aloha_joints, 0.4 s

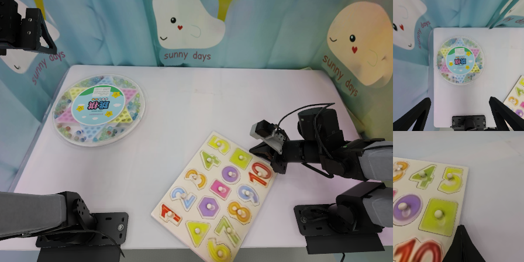R joints 23 67 9 8 -29 -31, 187 -133 14, 33 67 -66, 90 -43 1, 0. L joints 14 78 100 -86 8 14, 278 354 299, 44 -3 -90, -3 -100 2, 92. Camera -59 55 546, 52 -4 -86, -4 -100 2
[0.240, 1.369, 1.747, -1.496, 0.146, 0.237, 1.00, 0.407, 1.163, 0.164, 0.140, -0.500, -0.545, 0.00]

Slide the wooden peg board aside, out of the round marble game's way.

[0.406, 1.425, 1.668, -1.377, 0.230, 0.820, 1.00, 0.532, 1.069, 0.122, 0.112, -0.342, -0.376, 0.00]
